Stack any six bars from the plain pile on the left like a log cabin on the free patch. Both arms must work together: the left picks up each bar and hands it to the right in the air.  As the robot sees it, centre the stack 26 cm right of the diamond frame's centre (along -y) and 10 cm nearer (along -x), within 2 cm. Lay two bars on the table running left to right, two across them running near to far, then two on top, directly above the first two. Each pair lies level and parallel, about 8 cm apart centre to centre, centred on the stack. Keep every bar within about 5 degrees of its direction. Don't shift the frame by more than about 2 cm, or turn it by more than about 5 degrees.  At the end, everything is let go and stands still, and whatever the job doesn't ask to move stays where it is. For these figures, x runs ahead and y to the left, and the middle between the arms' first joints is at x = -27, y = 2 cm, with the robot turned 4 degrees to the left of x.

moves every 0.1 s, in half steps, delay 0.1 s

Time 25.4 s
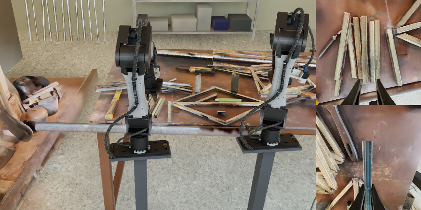C530 R625663554517599504502504400011 L494665547512594532596497473028

R501510477487502501490 L485508493
R501510477487502501490 L487506494
R501510477486502500490 L491504496
R501508477487502501490 L496500499
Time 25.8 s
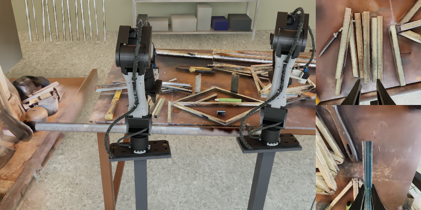C530 R625663554517599504503503400011 L492666546510595531596498474028

R500504481490502501490
R501500484493502500490
R501500491
R501500496
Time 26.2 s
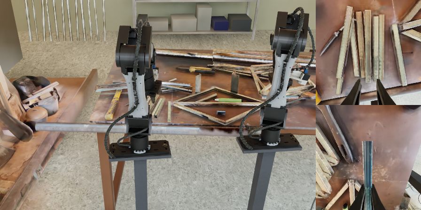C530 R625664552517599499502499400011 L492666546509595531597499474028

hold
hold
hold
hold
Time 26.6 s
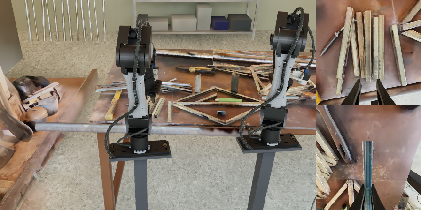C530 R625664551517599498502498400012 L492666546509595531597500474028

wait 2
R512508510506498499490 L502504508504500498500
R525516521509494497490 L502508518508500498500
R540536519509494497490 L502518518508500498500
R550556516509494497490 L504526517
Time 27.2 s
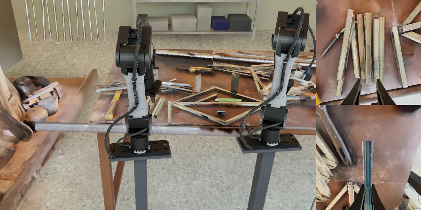C530 R628665552517599499501499400012 L492666547509594533597500474028

R534566503506496499490 L502534511
R516564501503498499490 L501538506
R497552498502496501490 L501536498496500499500
R490544493498496503490 L500532493493500500500
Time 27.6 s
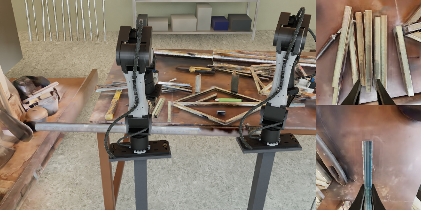C530 R633673551517598498500499400012 L492670548509593535597500474028

R490532493 L501522496493500500500
R491520496 L501514496
R492512497 L501508498
R492510497 L501508498
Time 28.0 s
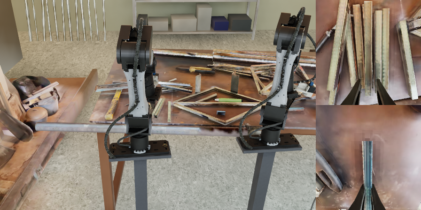C530 R633677550517599497500497400012 L492673547509594533597500474028

R492510497 L501508498
R491510496 L501508498
R492508497 L501506498
R494506498
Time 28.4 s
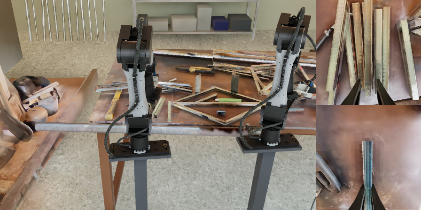C530 R633678550517599497500497400012 L492674547509594532597500474028

R496502502
R495500504
R496500502
hold
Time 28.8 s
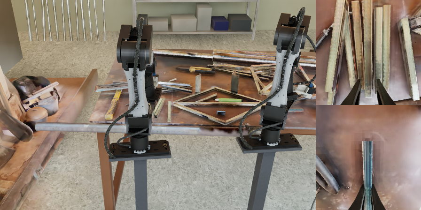C530 R633679550516599497501497400012 L492674547509595531597500474028

hold
hold
hold
R500498500500500500530 L500500500501500498473
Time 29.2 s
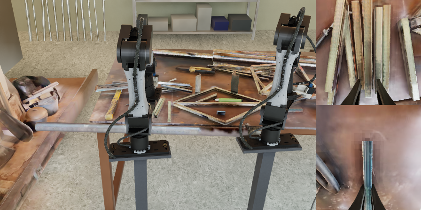C530 R632679550516599498501498400012 L492675547509595531597500474028

R500498500500500500530 L500500500501500498473
R500498500500502500522 L502500501501500498490
L500500500500500500490
L500500500500500500490
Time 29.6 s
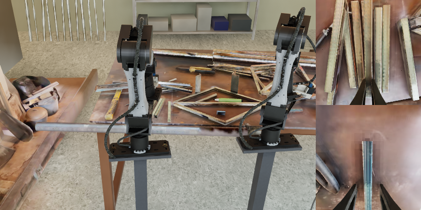C530 R632679550516599498501498400040 L492674547509595531597499474011

hold
R500482500 L499484494
R499468497 L499470490
R477430495501496506500 L510432473491504492490
R458398494505490510500 L522396462485506486490
R412382500524470522500 L579372470476516460490
R373386496537454531500 L628372469465526439490
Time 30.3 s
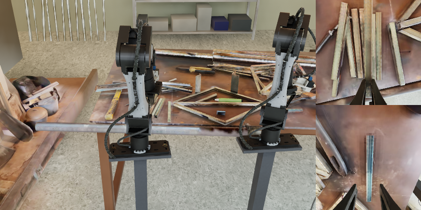C530 R629669551514599503505502400040 L494664546514594530596494473011

R351398498548446536500 L669400479460534429490
R346412502552444534500 L690424487459538428490
R346426505552448534505 L693446497460538429490
R348428513555448533505 L690450509465536429490
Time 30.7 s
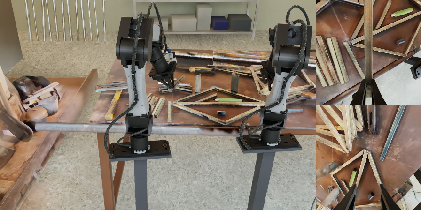C530 R610651552500595530526529408040 L514650548542589515585466460011

R348426521559450531500 L666454505472526444490
R349420531564452530500 L648456501478520457490
R348422539567456529500 L603456488488512475490
R351422546567462529500 L565458485493506488490
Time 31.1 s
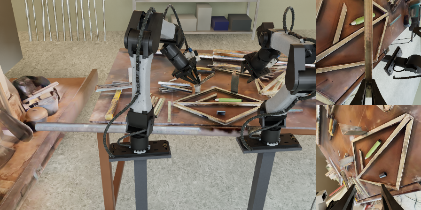C530 R582639552472579554547560436045 L543646549566575491564438455011

R365456553550476523500 L530468486
R381486561534488517500 L515476491499502497490
R420516553516498508500 L509480494
R451532539506500502500 L509480494
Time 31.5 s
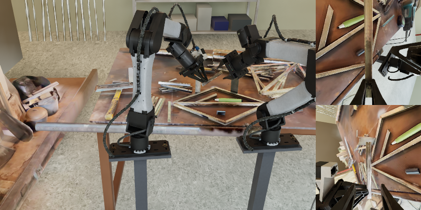C530 R559638554452566558553574458045 L548644548567573489562436455011

R479512529506502502500 L509480494
R492492523509504504500 L506480494
R495478523513504506500 L506482494
R496480521511504505500 L503488495
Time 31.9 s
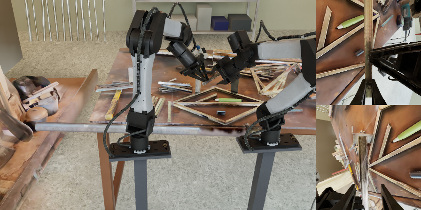C530 R556644556453569555554572456045 L548643548567573488562436454011

R495482518509504504500 L502492494
R496484517509504504500 L502492497
R497486515508502503500 L501492498
R498490511506502502500 L500496500
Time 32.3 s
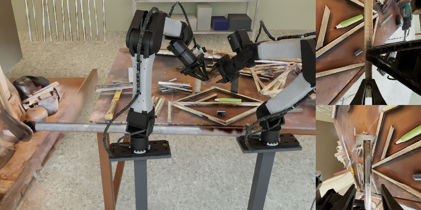C530 R555642557453567558553574458045 L548642547567573488561436454011

R498496506
hold
hold
hold
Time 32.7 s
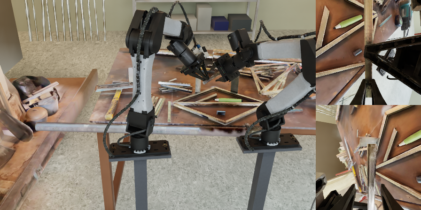C530 R555641559453565560552575459045 L549642547568573488561435454011

hold
R501504496499502502490
R502508494496504502490
R501508491496504502494
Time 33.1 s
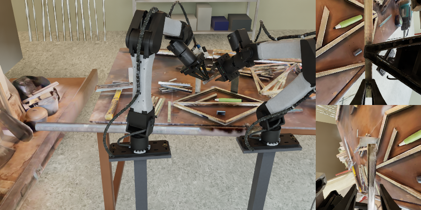C530 R555641559453565560552575459040 L549642547568573488561435454011

R501508491497500501500
R502506494500500500466
R503504495500500500466
R502502497500500500487
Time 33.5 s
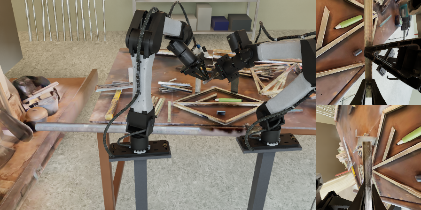C530 R555643558453566559551574458012 L549642547568573488561435454011

R501500496500500500490
R501500496500500500490
R502500497500500500490
R501500498 L502500501500500500526
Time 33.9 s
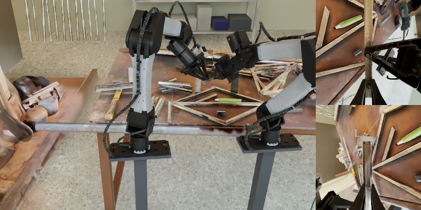C530 R555643558454566559551575458011 L549642547568572488561435454011

L502502501500500500526
L500502500500500500520
L500502500
hold
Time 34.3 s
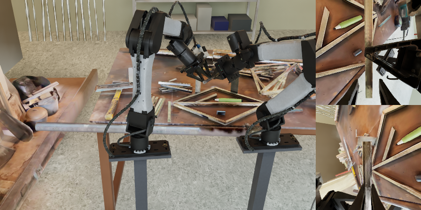C530 R555642558454565560551575458011 L549642547568572488561435454036

hold
L492492505
L483480508
R510514485494494498490 L445474512502502508500
R521526471491492496490 L409478512505504515500
R557542453480500490490 L358506510514502533500
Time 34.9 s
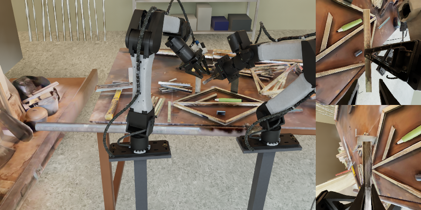C530 R555643557453566558551574457011 L545638550568572490561436453036

R586550444472508484490 L326530504525502550500
R620552437460524477490 L315544502532498557495
R638556427449534469490 L315554502537496557495
R644552425444538466490 L318568505536494559493
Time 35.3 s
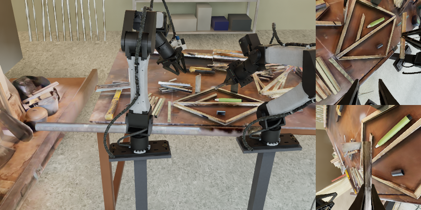C530 R570648551463575555550566444011 L521639554555584505573455448033

R642536428445538467490 L319574511536494559500
R644526436448540466490 L324580517534492558500
R647526438449540465490 L330584519535492556500
R650528442449540465490 L360588517527492546500
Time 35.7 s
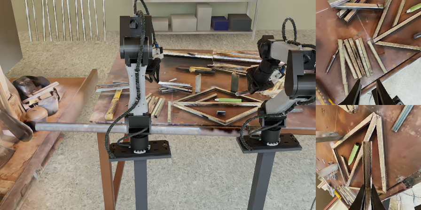C530 R594654543487590541537543418011 L494649554532592523585483450028

R655526446451542466490 L389588513520494535500
R655528453454540465490 L432574513510496521500
R655530460456540464490 L464562508502496511500
R631538468466530471490 L483544501495498504500
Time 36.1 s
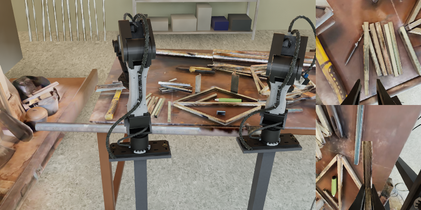C530 R615659536507598520518519403011 L479660554518593532589498453028

R612544478476520478490 L492534487491498503500
R567540481486512489490 L493524486491498503500
R529540478488506497490 L494522484492498502500
R504530479490500501490 L494522484492498502500
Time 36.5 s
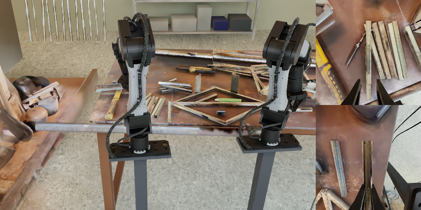C530 R632667532516599503502503400011 L478663555518593532589499454028

R501516484490498501490 L494522484492498502500
R502506489493498500490 L493522486492498502500
R504504491493498500490 L493520486492498502500
R502504489493498500490 L493518488492500502500
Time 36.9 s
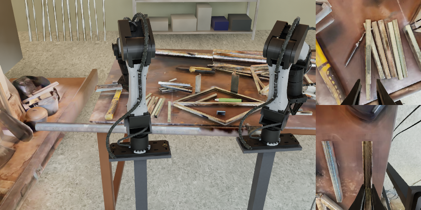C530 R632670531516599501501501400011 L478663555518593532589499454028

R502504489493498500490 L494514491493500503500
R502502489493500500490 L497508493
R502500489 L499504494
R501500491
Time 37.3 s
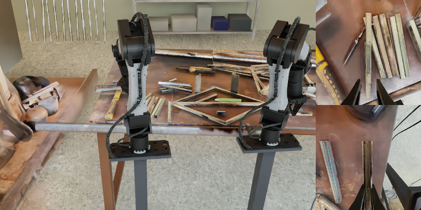C530 R633671531516599500502500400011 L477666553517594529589498454028

R501498496
hold
hold
hold
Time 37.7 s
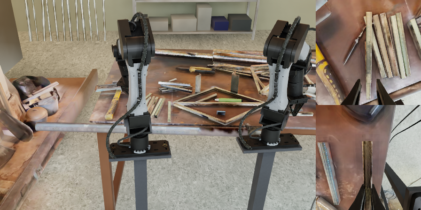C530 R633671530516599499502498400011 L477666553516594529589499454028

hold
hold
hold
hold
hold
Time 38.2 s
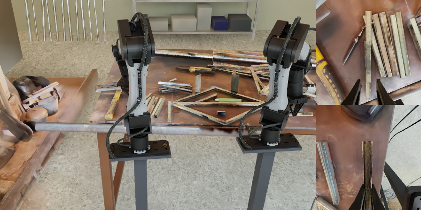C530 R633671530516599498502498400011 L477666553516594529589498454028

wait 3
R505508510504500498490 L497508512504500501500
R509516520508502495490 L495516523509502501500
R508528517508502495490 L496530521509502501500
R506536513505500496490 L497536519509502501500
